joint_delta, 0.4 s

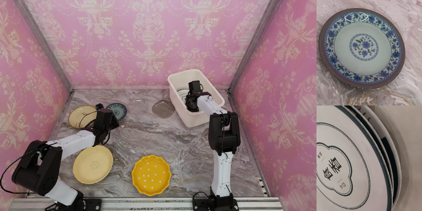R joints 7 124 99 -33 1 92, 536 -241 73, 50 4 -86, -86 -8 -50, 29. L joints -20 91 47 4 -16 -37, 413 209 99, 77 2 -63, 27 -91 30, 29. Camera -109 -46 883, 62 0 -78, 0 -100 0

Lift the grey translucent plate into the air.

R497451547411483489501 L447580658347547334499
